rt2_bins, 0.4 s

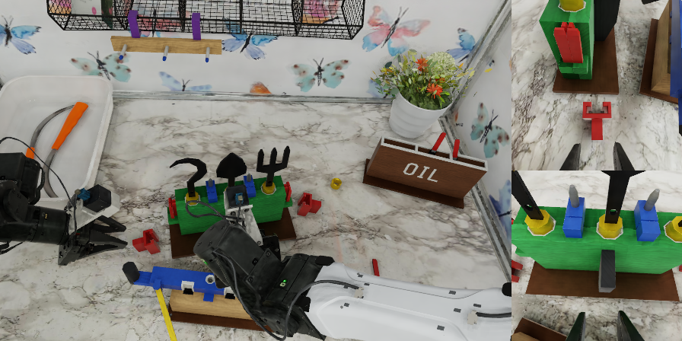R 295 -17 100, 73 17 -67, 22 -97 0, 29. L 321 195 64, 15 -80 -58, -98 -19 0, 29. Camera 1 -4 698, 59 -7 -80, -3 -100 6

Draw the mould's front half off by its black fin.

0 128 128 128 128 128 128 175 128 128 128 128 128 127 176
